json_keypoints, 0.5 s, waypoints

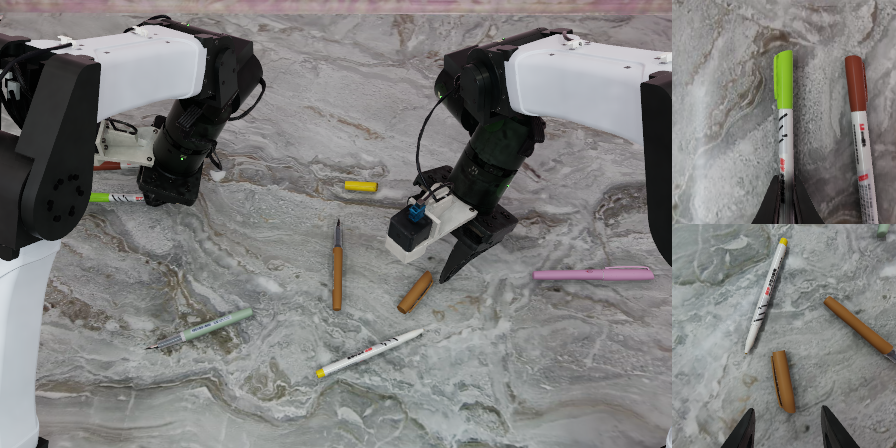R 277 -93 54, -35 37 -86, 73 69 0, 45. L 386 238 19, 1 48 -88, 100 -1 0, 9. Camera -111 0 724, 54 2 -84, 2 -100 -1
{"right": {"points": [319.1, -137.7, 157.4, 253.6, -115.6, 54.2, 300.7, -71.3, 54.0]}, "left": {"points": [385.1, 180.8, 124.6, 400.5, 238.0, 19.2, 371.5, 238.4, 19.1]}}

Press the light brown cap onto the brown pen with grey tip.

{"right": {"points": [319.2, -138.0, 157.3, 253.7, -116.4, 53.8, 301.1, -71.8, 53.6]}, "left": {"points": [382.5, 184.1, 130.3, 407.3, 245.2, 27.1, 358.5, 245.7, 27.2]}}
